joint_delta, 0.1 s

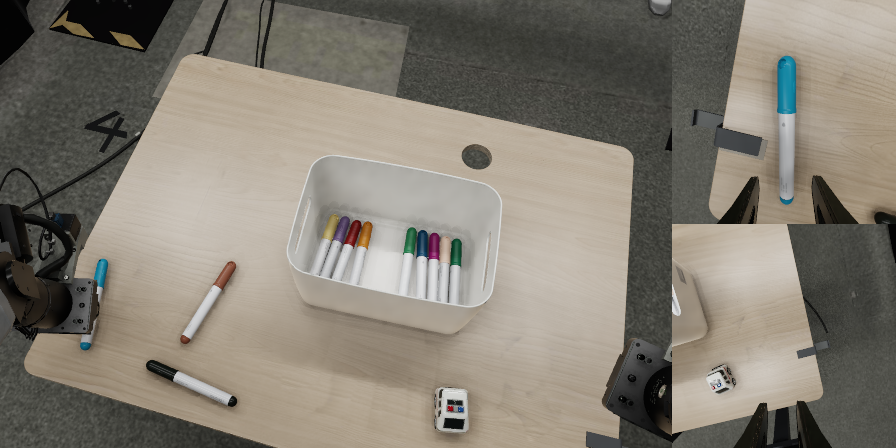R joints -14 72 79 -76 -1 -2, 255 -289 234, 36 -8 -93, -20 -98 1, 22. L joints 35 77 43 -41 5 20, 219 367 50, 25 8 -96, 25 -97 -1, 39. Camera 61 -35 807, 44 12 -89, 27 -96 0

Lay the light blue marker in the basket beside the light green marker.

R500500500500500500499 L495545470561500500501
